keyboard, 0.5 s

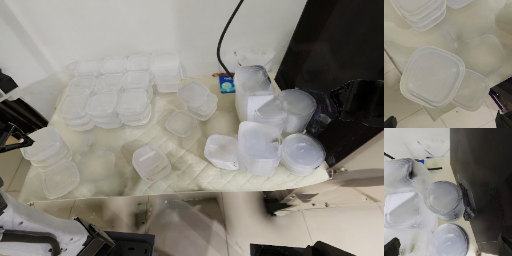R 306 270 254, 4 58 82, 100 2 -6, 92. L -426 378 250, 17 94 30, 89 -2 -45, 92. Camera 568, -2 82 57, 100 2 0

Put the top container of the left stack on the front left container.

L> a25 f35 s8 k2 e5 l1
